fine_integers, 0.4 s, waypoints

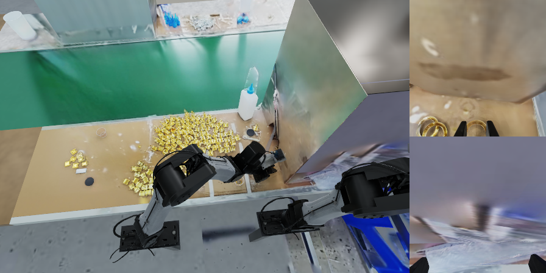R 105 -531 224, 84 -2 -55, 0 -100 3, 95. L 194 -238 37, 7 -83 -56, -99 -10 3, 20. Camera -93 47 840, 50 -3 -87, -10 -100 -2
10527,-53064,22368,27395,208,14784,9460,19421,-23757,3745,17277,-15390,8908,2046

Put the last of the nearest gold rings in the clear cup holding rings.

10540,-53058,22393,27390,206,14794,9460,16918,-12419,7925,16867,-15261,9394,1756
